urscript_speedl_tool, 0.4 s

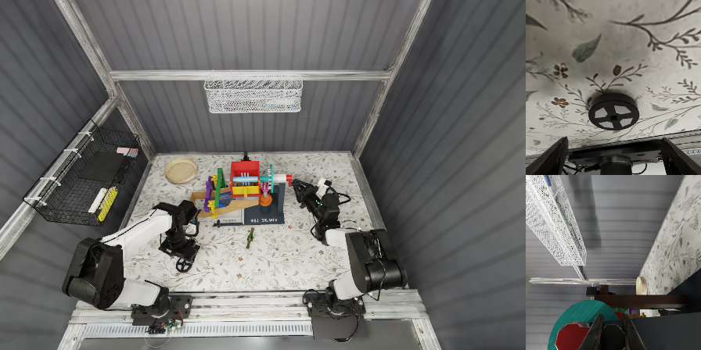R 128 694 516, -51 0 86, 0 100 0, 16. L -314 834 272, -8 97 -24, 94 0 -33, 82. Camera 894, -1 78 63, 100 1 0

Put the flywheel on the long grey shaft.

speedl(in_tool([0.000, 0.000, 0.000, 0.00, 0.00, 0.00]), a=5) # right
rq_move(255) # right
speedl(in_tool([-0.001, 0.000, -0.001, 0.00, 0.01, 0.00]), a=5) # left
rq_move(20) # left
